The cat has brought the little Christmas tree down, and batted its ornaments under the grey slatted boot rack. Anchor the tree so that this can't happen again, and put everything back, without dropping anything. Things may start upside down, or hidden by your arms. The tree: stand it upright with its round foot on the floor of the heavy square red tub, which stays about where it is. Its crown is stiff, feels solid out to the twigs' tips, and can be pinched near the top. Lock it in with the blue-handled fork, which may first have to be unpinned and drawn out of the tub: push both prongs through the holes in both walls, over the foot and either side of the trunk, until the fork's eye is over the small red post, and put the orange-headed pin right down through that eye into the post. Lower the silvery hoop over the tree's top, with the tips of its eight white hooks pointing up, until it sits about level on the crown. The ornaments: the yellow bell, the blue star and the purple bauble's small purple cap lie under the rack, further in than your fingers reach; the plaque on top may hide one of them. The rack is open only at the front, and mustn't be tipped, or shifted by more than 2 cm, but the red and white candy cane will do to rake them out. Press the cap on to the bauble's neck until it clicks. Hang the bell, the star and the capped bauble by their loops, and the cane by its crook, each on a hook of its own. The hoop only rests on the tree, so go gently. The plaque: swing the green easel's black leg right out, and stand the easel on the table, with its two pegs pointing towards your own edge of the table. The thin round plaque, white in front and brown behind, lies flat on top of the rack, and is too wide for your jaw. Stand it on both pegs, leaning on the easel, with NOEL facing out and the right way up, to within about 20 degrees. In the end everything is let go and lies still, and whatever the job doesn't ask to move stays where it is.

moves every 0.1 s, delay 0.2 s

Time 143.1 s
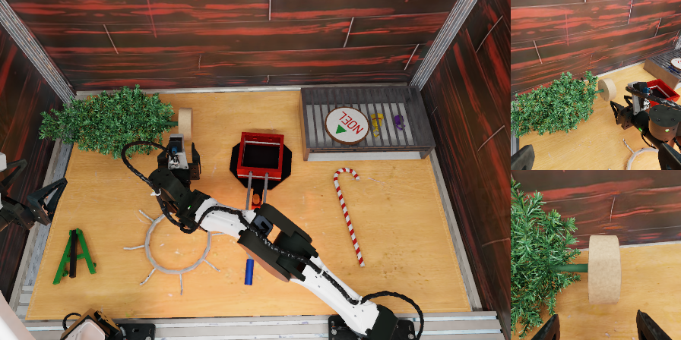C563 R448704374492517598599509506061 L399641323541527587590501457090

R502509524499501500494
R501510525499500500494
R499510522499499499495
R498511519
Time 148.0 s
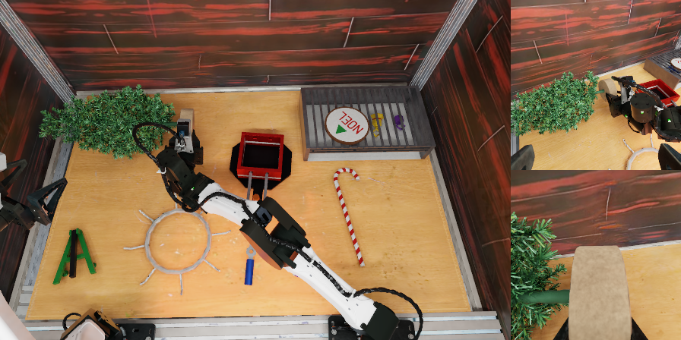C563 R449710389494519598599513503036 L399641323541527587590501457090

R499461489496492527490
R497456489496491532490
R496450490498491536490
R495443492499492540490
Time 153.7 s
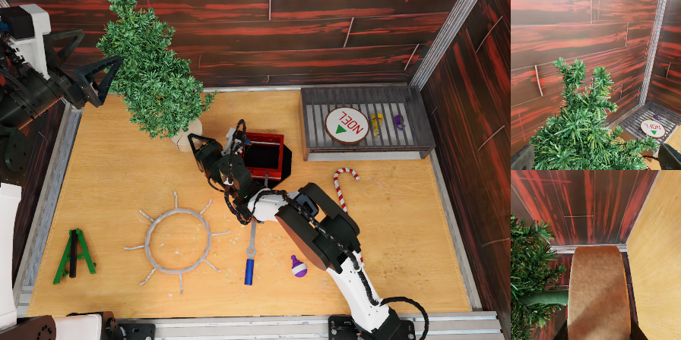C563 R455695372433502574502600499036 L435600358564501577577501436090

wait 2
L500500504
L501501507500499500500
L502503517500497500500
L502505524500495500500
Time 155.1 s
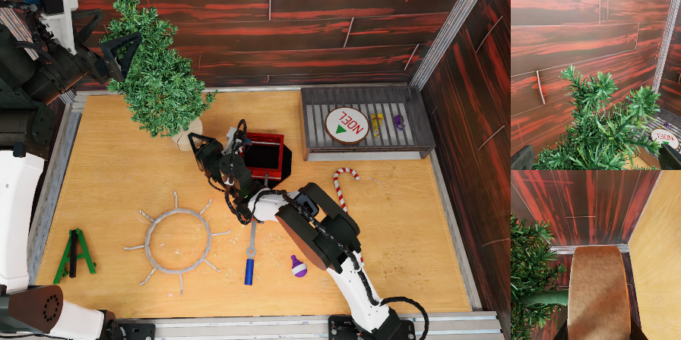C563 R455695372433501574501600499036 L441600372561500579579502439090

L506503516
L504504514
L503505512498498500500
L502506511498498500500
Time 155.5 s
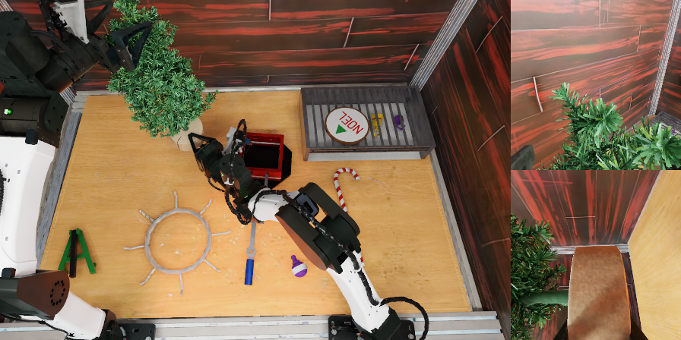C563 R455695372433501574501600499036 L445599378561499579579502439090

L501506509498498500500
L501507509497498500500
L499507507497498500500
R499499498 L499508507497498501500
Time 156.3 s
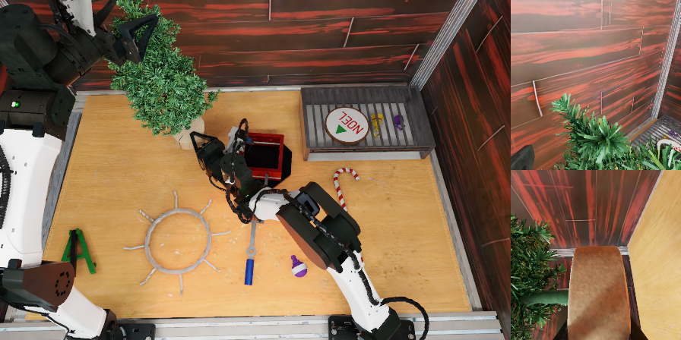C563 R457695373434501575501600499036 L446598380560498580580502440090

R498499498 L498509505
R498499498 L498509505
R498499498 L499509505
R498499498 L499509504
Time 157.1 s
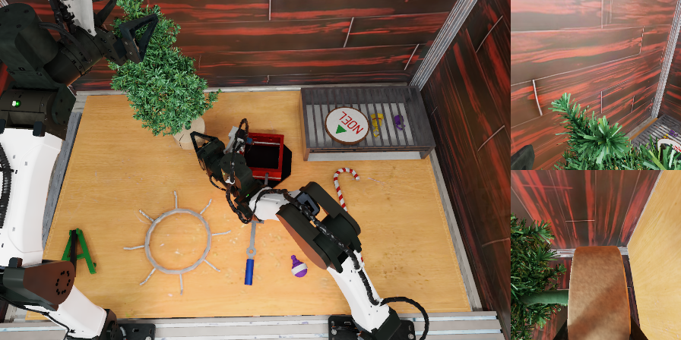C563 R457695373434502575501600499036 L446599380560499580580502440090

R497498498 L499506502
R497498498 L500506502
R497498498 L500506502
R497498498 L500506502
R497497498 L499506502
R498497498 L500506502
R498498498 L500506502
R498498498 L500506502
R498498498 L499506502
R498498498 L499506502
R498497498 L499506502
R498498498 L500506502
R498498498 L500506502
R498498498 L500506502499499500460
R498498498 L500506502499499500460
R498496498 L498504503500499500460
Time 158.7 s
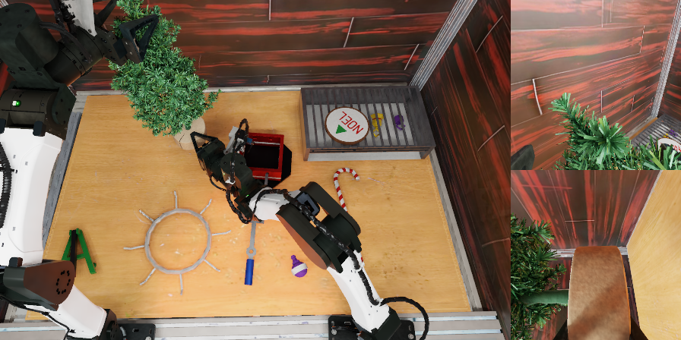C563 R457696373434502575501600498036 L447599380561499580580501439084

R497496498 L497504503500499500460
R497496498 L497504503499499500460
R498496498 L498504503
R498496498 L498504503
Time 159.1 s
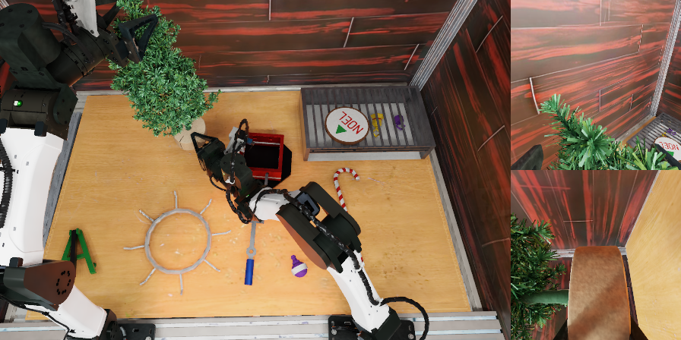C563 R457696373434503575502600498036 L447600380561500579579501439077

R498496498 L497504503
R497496498 L498504503
R498496498 L498504503
R498496498 L498504503
R498496498 L497504503
R498496498 L497504503
R498496498 L498504502
R498496498 L498504502
R498496498 L498504503
R498496498 L498504503
R498496498 L497504503
R498496499 L497504503
R498496499 L498504502
R498496499 L498504502
R498496499 L498504503
R498496499 L498504503
R498496499 L498504503
R498496499 L497504502
R498496499 L498504502
R498497499 L498504502
R498497499 L498504503
R498496499 L498504502
R498496499 L498504503
R498497499502500501531 L498504502
R498497499502500501531 L498504502
R499497499501500501526 L498504502
R502507503495501501500
R504508504493502503500
R504508504492502504500
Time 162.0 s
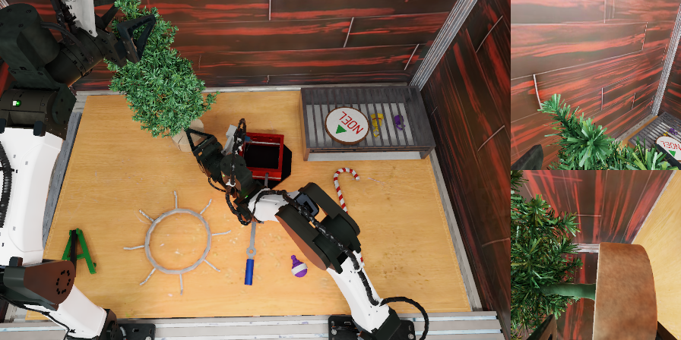C563 R455693372433498574504600506066 L446601381559501580580500441077

R504507505492502504500
R504507505492502504500
R504507505492502504500
R504507505492502504500
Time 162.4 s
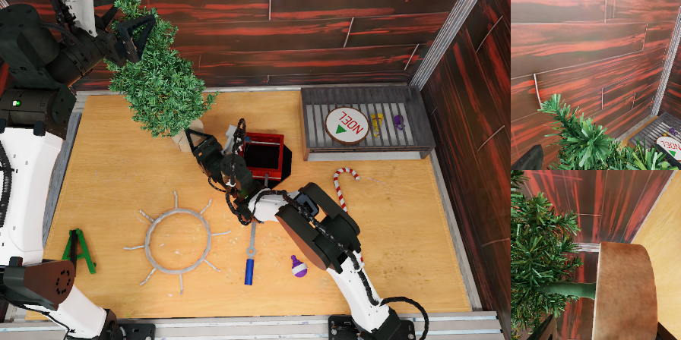C563 R455693372432498574505600506066 L446601381559501581581500441077

R504506505492502504500
R504507505492502504500
R504507505492502504500
R504506505492502504500
R504509505492502505492 L501498500
R504511505492502505492 L501496500
R504509505492502505484 L501494500
R504507505492502505487 L501492500
R503508505492502505493 L501494501
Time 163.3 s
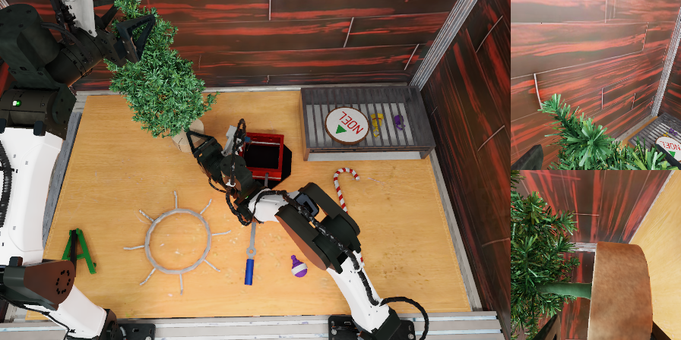C563 R456694372432499574506600506054 L446600381559501581581500441077

R503508505492502505500 L501497502
R506509503492502505500 L501498501
R508509500492502505500 L501498501
R514509493492502505500 L501498501
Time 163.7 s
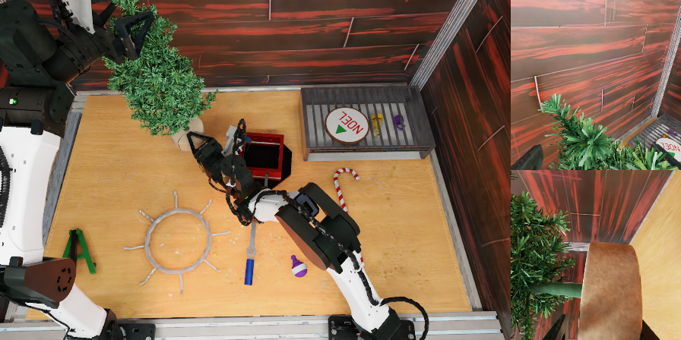C563 R456694372432499574505600507048 L446599381559501581581500441077

R519509488492503504500 L501497501
R524507484491503504500 L501494499503500501490
R527503485491504504500 L501488497506500502490
R535498479492505505500 L500484497509500503490
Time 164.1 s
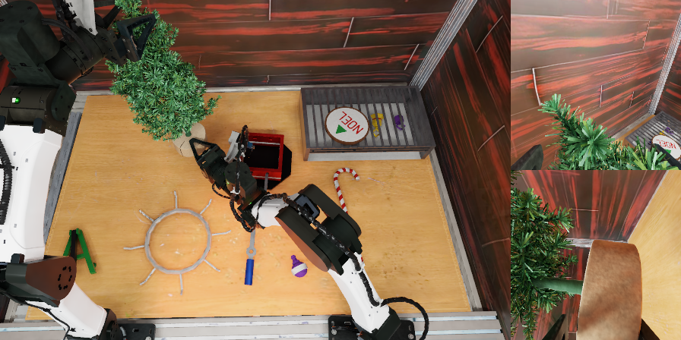C563 R458696367431499572505600507048 L446602382559504580580495441077

R541495472492505505500 L498483497511500505490
R544496469495504500500 L497482498512499506490
R545498472497504495500 L494481500514497508490
R542506482502502485500 L492481501515497509490
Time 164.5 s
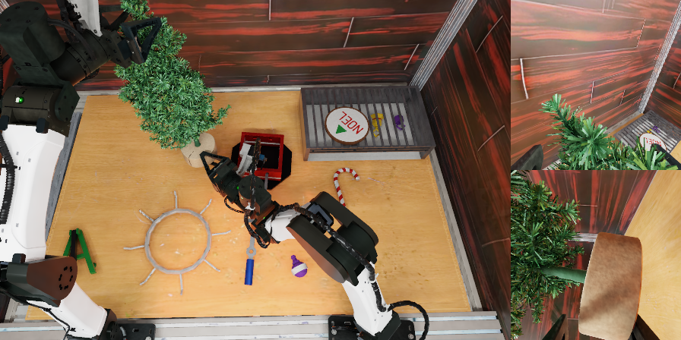C563 R466695356429500571506600506048 L449604381562506578578487439077

R540514490505501477500 L491480501516496510490
R540550497501503463500 L493476496513498505490
R541586502494505452500 L496469489512499501490
R541601503490506447500 L497466487512500500490
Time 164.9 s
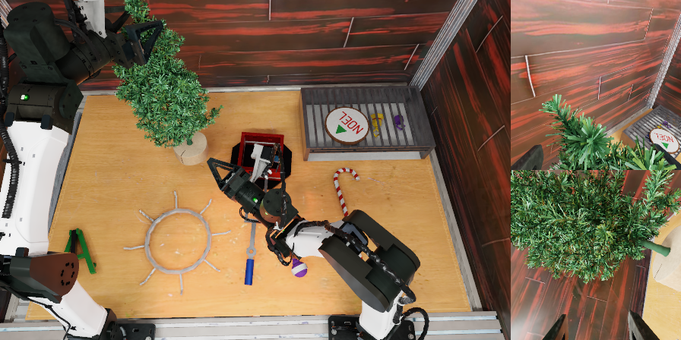C563 R473674344424483563506594533048 L447607384560509580580494440077

R541603501489506446500 L497466486511500499490
R543602498489506445500 L498464486512501499490
R545604496489507444500 L498464485512501499490
R547606495489507444500 L498464485512501499490
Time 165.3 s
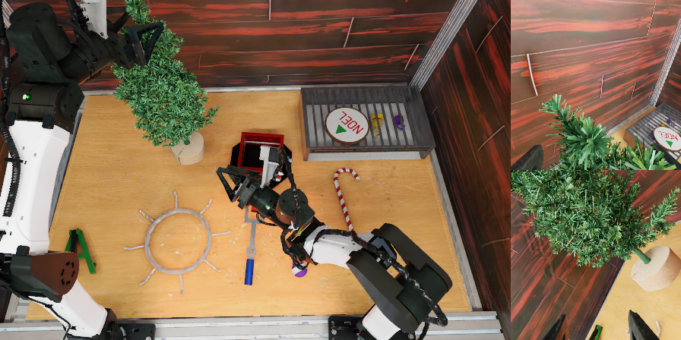C563 R480675340421493561535577554048 L447608385559509580580496441077

R549607494488508444500 L498464486511500499490
R551607493487509445500 L498463485512500498490
R552606491486510446500 L498462485512501498490
R552603492485511450500 L498462485512501498490
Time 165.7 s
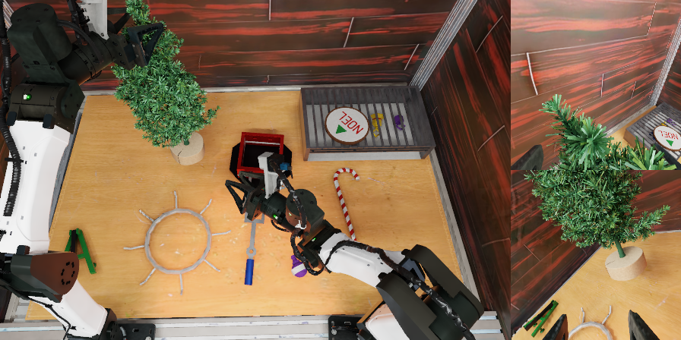C563 R486678336421508561557545568048 L447609385559510580580496441077

R552601493483512453500 L498460484512501498490
R551598494481513458500 L498460484512501498490
R549595494480514462500 L498460484512501498490
R547591494478515467500 L498460484512500498490
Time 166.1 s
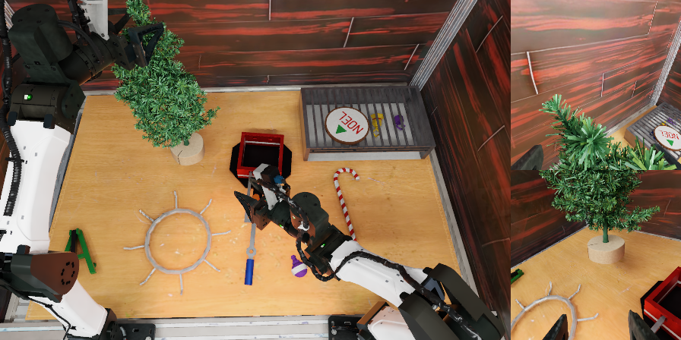C563 R491683333425521563566514574048 L447609385559510580581496441077

R545587494477515470500 L498460485512500498490
R542584495475515474500 L498460484512501498490
R540581495474515477500 L498460484512501498490
R539580495473516479500 L498460484512501498490
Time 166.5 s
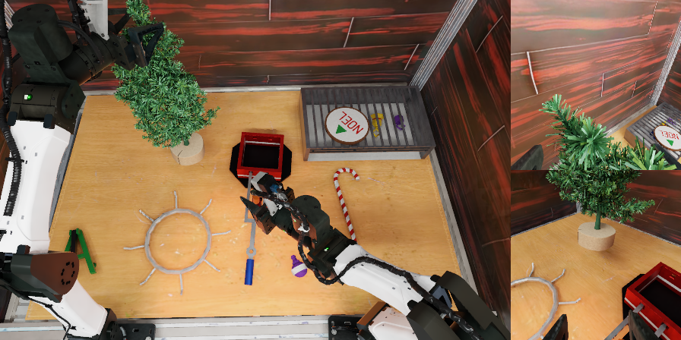C563 R494686332429527565568498574048 L447609385559510580581496441077

R538579495472516481500 L498460484512501498490
R538578496472516482500 L498460484512501498490
R537578496472516483500 L498460484512501498490
R537577496472516483500 L498460484512501498490
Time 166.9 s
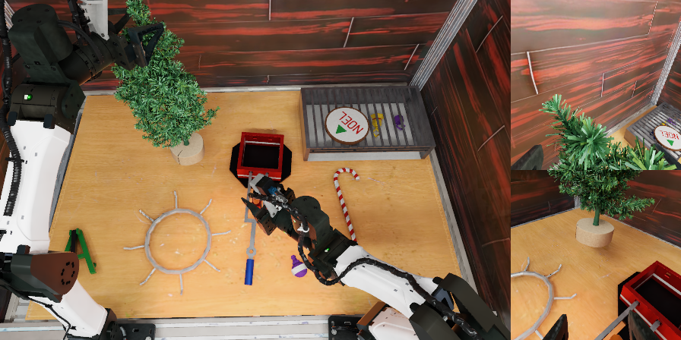C563 R495686332430529566567494574048 L447609385559510580581496441077

R537577496472516483500 L498460485512500498490
R537577496472516483500 L498461485512500499490
R537577497472516483500 L498464485511501499490
R537577497472516483500 L498466485510501499490
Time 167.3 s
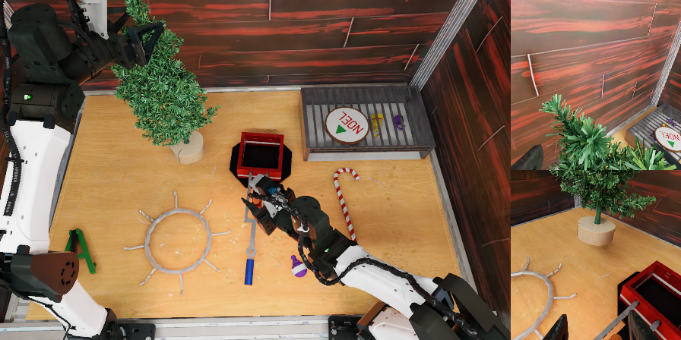C563 R495686332430529566567494574048 L447608385559509580581497441077

R537577496472516483500 L498468485509500499490
R537577496472516484500 L498468485509501499490
R537577497472516484500 L499468485509501499490
R537577496472516484500 L499468485509501499490
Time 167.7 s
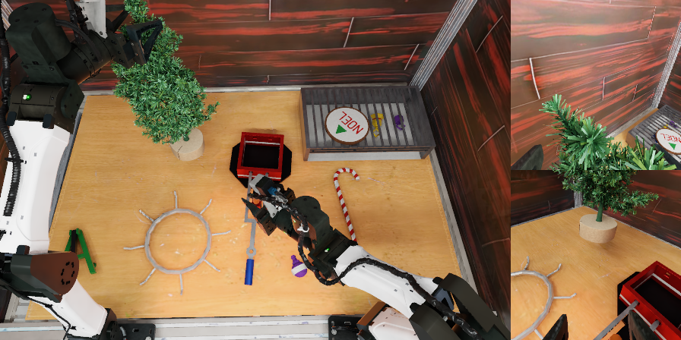C563 R495687332431529566567494574048 L447607385559508580581497441077

R537576497472516484500 L499468485509501499490
R537576497472516484500 L499469485509501499490
R537576497472516484500 L499469485509501499490
R537576497472516484500 L499471486508501499490
R537576497472516484500 L500474486507501499490
R534573495473515484500 L499475486506501499490
R529564494475513486500 L500477487506501499490
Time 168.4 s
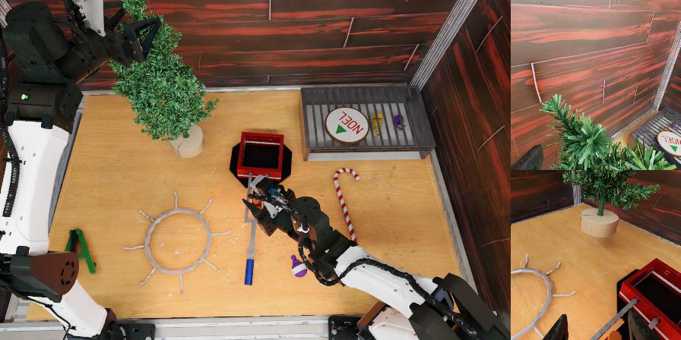C563 R496689332432531566568494573048 L447605385559506581581498441077

R523550492479510489500 L500477487506501499490
R519541492482508491500 L500478487506501499490
R518539492483507491500 L500478487506501499490
R517539492483506491500 L500478487505501499490
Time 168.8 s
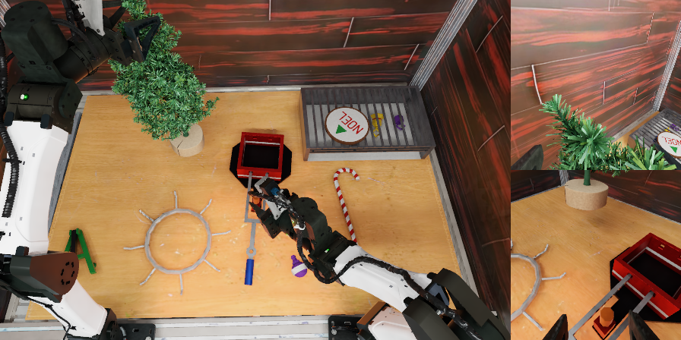C563 R499696333438540568573496569048 L447605385559505581581499441077

R517539491484506491500 L500479487505501499490
R517539491484506491500 L500479487505501499490
R516539491484506491500 L500480487505501499490
R516538491484506491500 L500480487505501499490
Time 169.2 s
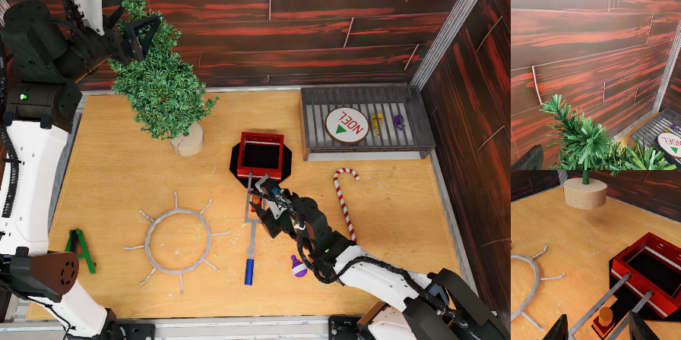C563 R500696333438540568573496568048 L447604384559505581581499441077

R516537492484506491500 L500480487505501499490
R516537492484506491500 L500480487505501499490
R515537491484506491500 L500480487505501499490
R515537491484506491500 L500481488505501499490
R516537491484506491500 L500486491504501499490
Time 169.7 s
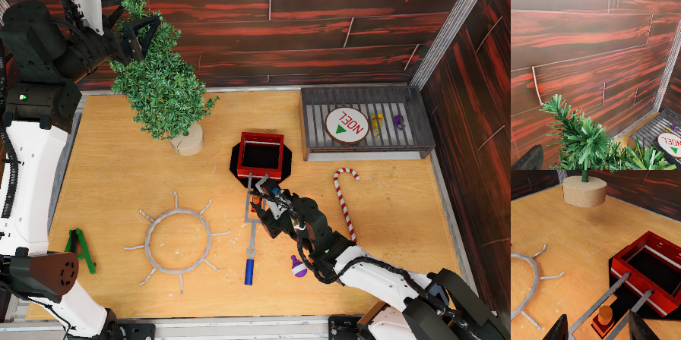C563 R500696333439540568573496568048 L447604384559504581581499441077

R516537492484506491500 L500492496
R515537491484505491500
R515537491484505491500 L500503503
R515537491484505491500 L500504504
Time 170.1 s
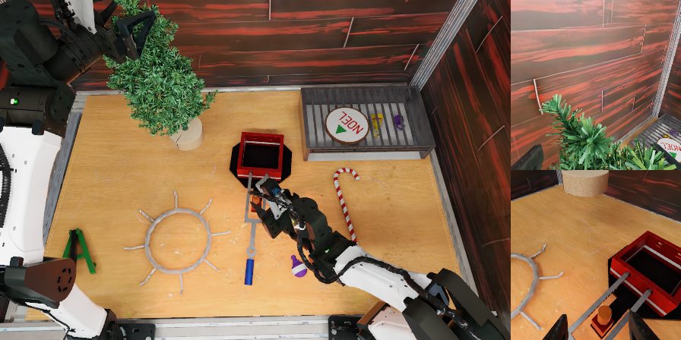C563 R500696333439540568573496568048 L447598380560500580580502440077

R515537491484505491500 L500504503
R515538491484505491500 L500504503
R515537491484505491500 L500503503
R514536491485505491500 L500504504
R514534491485505491500 L500504504
R514533491486504492500 L500504503
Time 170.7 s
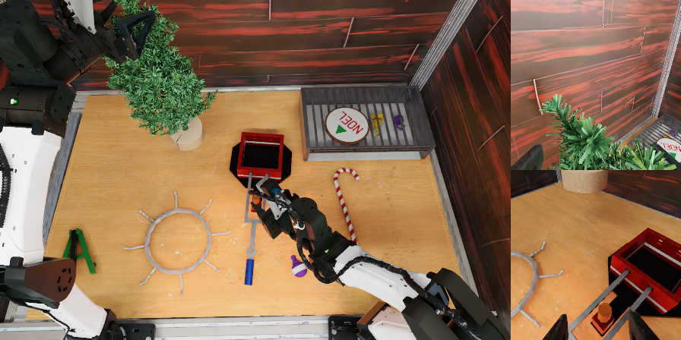C563 R500697333440541568574497567048 L447598380560500580580501440077

R513533491486504492500 L500503503
R513532491486504492500 L500503504
R513532491486504492500 L500504503
R513532491486504492500 L500503503
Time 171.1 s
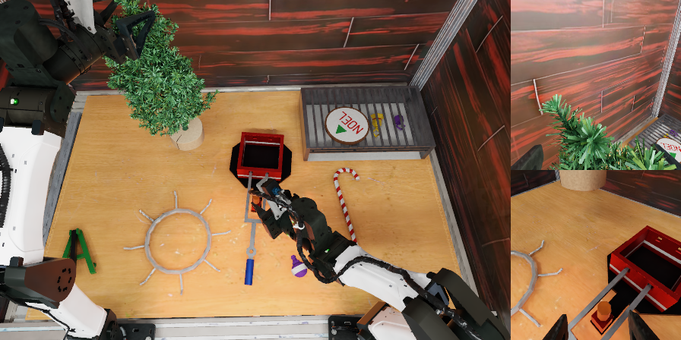C563 R501698333440542568574497567048 L447598380560500580580501440077

R513532491487504492500 L500504504
R513532492487504492500 L500504503
R513531492487504492500 L500503504
R513531491487503492500 L500504504
R512531491487503492500 L500504504
R512531491487503492500 L500503503
R512531491487503492500 L500504503
R512531491487503492500 L500504503
R512531491487503492500 L500504503
R512530492487503492500 L500504504
R511527492489503492500 L500504504
R509522493491502493500 L500504504
R507518494493501494500 L500504503
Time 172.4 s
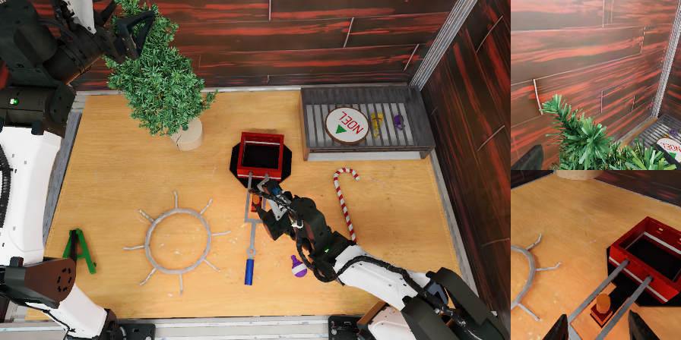C563 R502701332442546567575499566048 L447598380560500580580501440077

R506517494493501495500 L500503503
R506516494493501495500 L500503503
R506516494493501495500 L501504503
R506515494494501495500 L500503503
R506515494494501495500 L500504503
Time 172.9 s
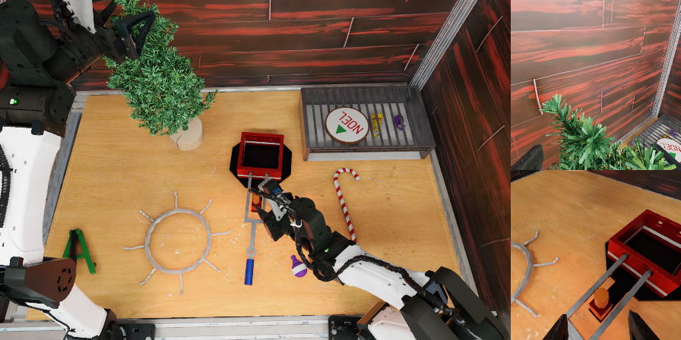C563 R502702332443548567576499565048 L446598380560500580580501440077

R505515494494501495500 L500504503
R504516496494501495500 L500504503
R503518497494500495500 L500504503
R500522501494500496500 L501504503
R496522505495500496500 L501504503
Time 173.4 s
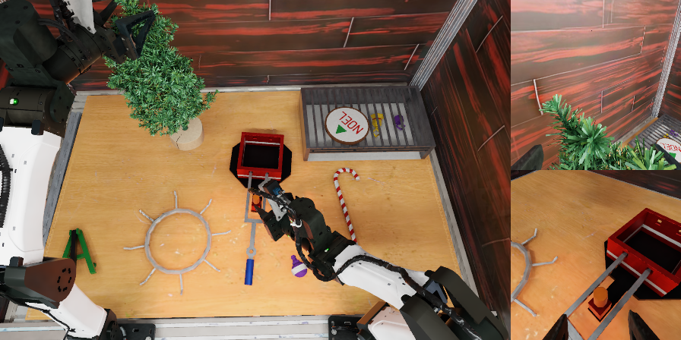C563 R503704332444549566576499565048 L446598380560500580580501440077

R493521509496500497500 L500504503
R491516512 L500504503
R489510515 L501504503
R489507515 L501504503
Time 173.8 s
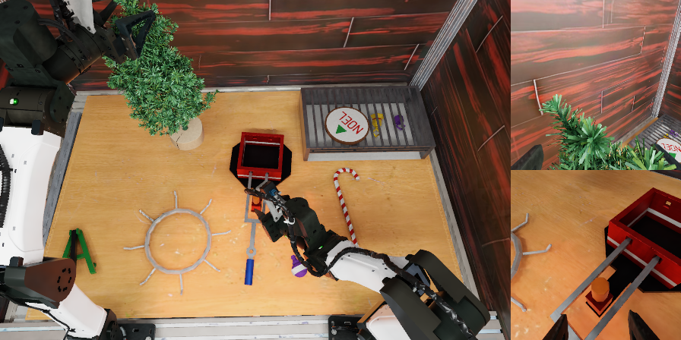C563 R502712334446554564576499565048 L446598380560500580580501440077

R491507513 L500504503
R492508511 L500504503
R493507509 L501504503
R493506507 L501504503
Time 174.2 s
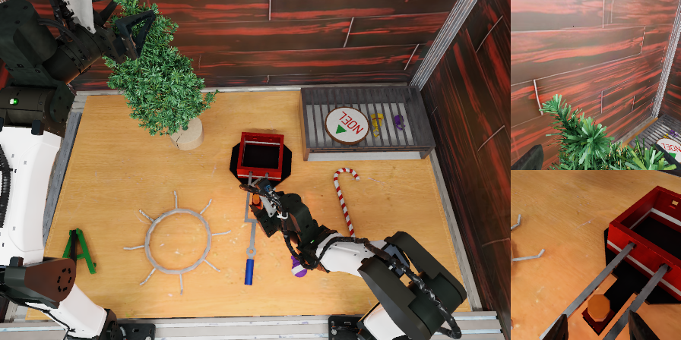C563 R499714338446553565577499564048 L446598380560500580580501440077

R494505505 L501504503
R495505504 L500504503
R497505502 L500504503
R498505501 L501504503
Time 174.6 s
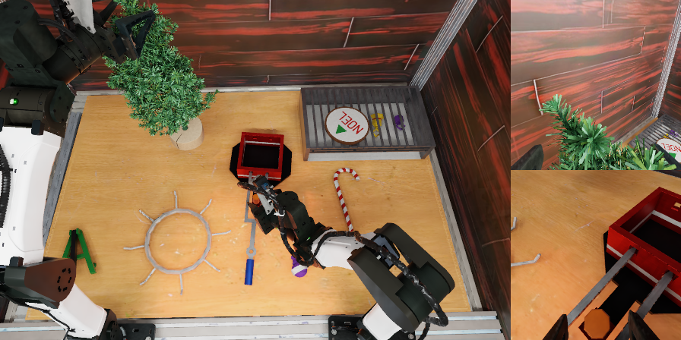C563 R498715340446552566577499564048 L446598380560500580580501440077

R498504501 L501504503
R498504501 L501504503
R499504500498500498500 L501504503
R499505500497500498500 L500504503
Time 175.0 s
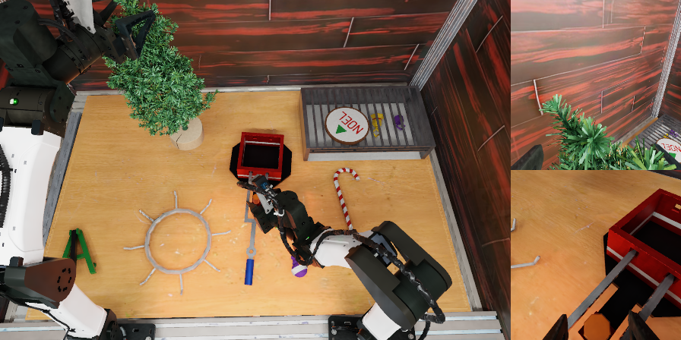C563 R497716340445552566577499564048 L446598380560500580580501440077

R499505499497500498500 L500504503
R499506499497500498500 L500503503
R499506499497500498500 L500504503
R500507499497500498500 L500504503
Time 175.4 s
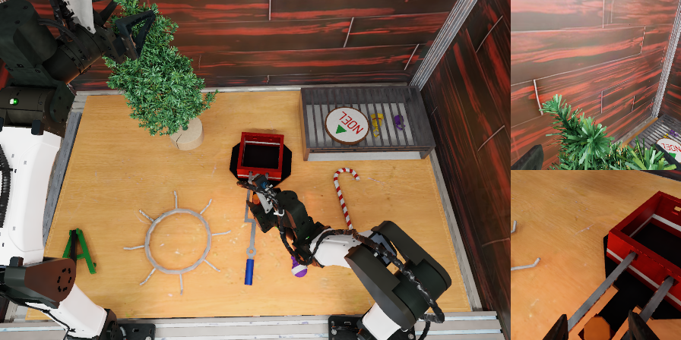C563 R497715341445551566577499564048 L446598380560500580580501440077

R500507498496500497500 L500504503
R500507498496500497500 L500503503
R500507498496500497500 L500503503
R500507498496500497500 L500504503
